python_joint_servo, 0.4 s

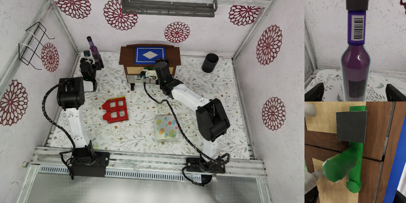R joints 34 110 80 -1 22 -76, 489 -42 185, 89 14 -44, 44 5 90, 93. L joints 9 135 73 57 -1 1, 609 391 108, 99 14 -7, 14 -99 0, 84. Camera -122 -21 935, 46 1 -89, 5 -100 1
right.servo_j([0.593, 1.927, 1.398, -0.018, 0.386, -1.318])
right.gripper.move(0.093)
left.servo_j([0.155, 2.349, 1.282, 0.987, -0.010, 0.014])
left.gripper.move(0.084)

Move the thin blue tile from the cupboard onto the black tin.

right.servo_j([0.606, 1.890, 1.346, -0.035, 0.396, -1.301])
left.servo_j([0.155, 2.349, 1.282, 0.987, -0.010, 0.012])
left.gripper.move(0.085)
